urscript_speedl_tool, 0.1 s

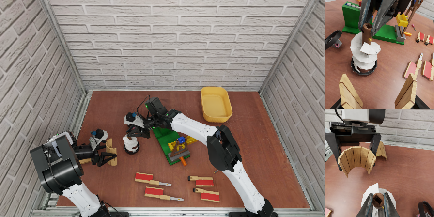R -152 758 471, -87 46 -17, -19 0 98, 18. L -233 794 401, 82 47 32, 46 -22 -86, 71. Camera 901, 0 77 63, 100 0 0

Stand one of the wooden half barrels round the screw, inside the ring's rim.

speedl(in_tool([0.000, 0.000, 0.000, 0.00, 0.00, 0.00]), a=5) # right
rq_move(255) # right
speedl(in_tool([-0.017, -0.008, 0.017, 0.04, 0.17, 0.16]), a=5) # left
rq_move(173) # left
